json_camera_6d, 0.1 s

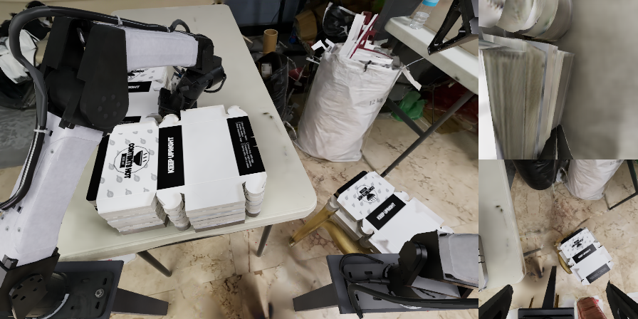R 340 -168 324, -2 16 99, 100 0 2, 92. L -209 -111 634, -59 41 69, 80 18 58, 0. Camera 460, 2 -59 -81
{"right": {"position": [0.340, -0.168, 0.324], "rotation": [-0.007, -0.987, 0.162, 1.000, -0.004, 0.018], "gripper": 0.092}, "left": {"position": [-0.209, -0.111, 0.634], "rotation": [-0.116, -0.894, 0.432, 0.797, 0.176, 0.578], "gripper": 0.000}}

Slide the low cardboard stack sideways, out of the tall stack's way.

{"right": {"position": [0.340, -0.168, 0.324], "rotation": [-0.007, -0.987, 0.162, 1.000, -0.004, 0.018], "gripper": 0.092}, "left": {"position": [-0.267, -0.117, 0.613], "rotation": [-0.080, -0.893, 0.442, 0.743, 0.243, 0.624], "gripper": 0.000}}
